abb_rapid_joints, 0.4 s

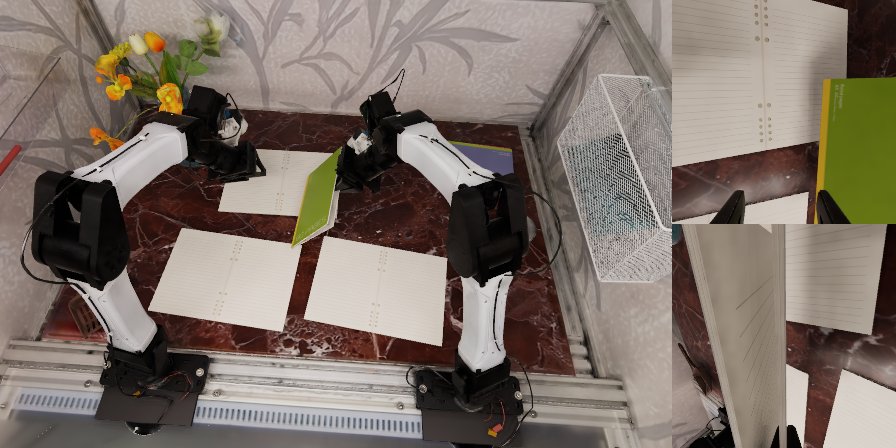R joints 25 118 101 -55 -33 35, 380 -22 144, 2 62 -79, -7 -78 -62, 2. L joints -11 102 81 -43 20 -19, 404 162 143, 33 -42 -85, -2 -90 44, 43. Camera -162 -43 860, 53 2 -85, 6 -100 2
T_ROB_R: MoveAbsJ [25.2,117.9,100.8,-54.6,-33.1,34.8], vmax, fine, tool0;
T_ROB_R: g_MoveTo 2.2;
T_ROB_L: MoveAbsJ [-11.2,102.2,80.9,-42.9,19.8,-19.5], vmax, fine, tool0;
T_ROB_L: g_MoveTo 43.4;

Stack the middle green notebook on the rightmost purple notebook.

T_ROB_R: MoveAbsJ [19.1,108.6,87.6,-40.5,-31.3,43.1], vmax, fine, tool0;
T_ROB_R: g_MoveTo 0.0;
T_ROB_L: MoveAbsJ [-6.8,113.9,93.6,-60.4,17.9,-2.2], vmax, fine, tool0;
T_ROB_L: g_MoveTo 51.8;
